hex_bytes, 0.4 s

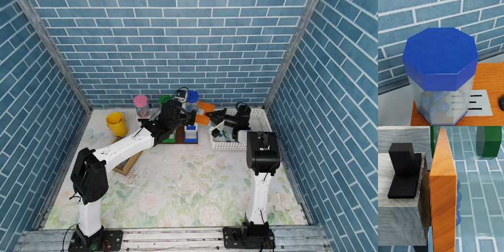R 96 693 650, -93 1 38, -1 -100 1, 6. L -18 604 601, 34 35 87, 93 0 -36, 91. Camera 867, 0 77 64, 100 0 0

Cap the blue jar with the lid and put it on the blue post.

8207D88017EB8007E8FFF82980C98A7B57F682C00E
